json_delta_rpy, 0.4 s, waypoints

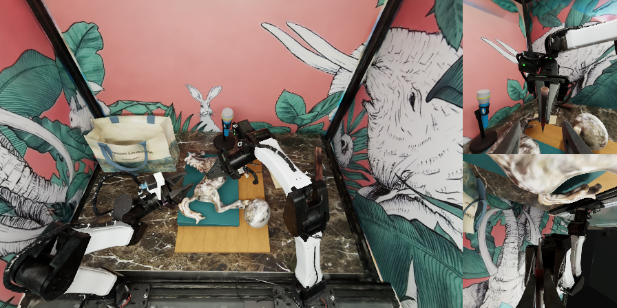R 323 9 246, -26 84 -48, -91 -37 -17, 8. L 285 81 274, 45 -85 28, -86 -50 -10, 43. Camera -123 -61 900, 64 0 -77, 1 -100 1

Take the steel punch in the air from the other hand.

{"right": {"position": {"x": -9.1, "y": 1.7, "z": 11.1}, "rotation": {"roll": 2.2, "pitch": 0.2, "yaw": 0.6}, "grip": 0.00}, "left": {"position": {"x": 9.2, "y": -38.2, "z": 8.6}, "rotation": {"roll": 2.2, "pitch": -3.6, "yaw": -1.9}}}
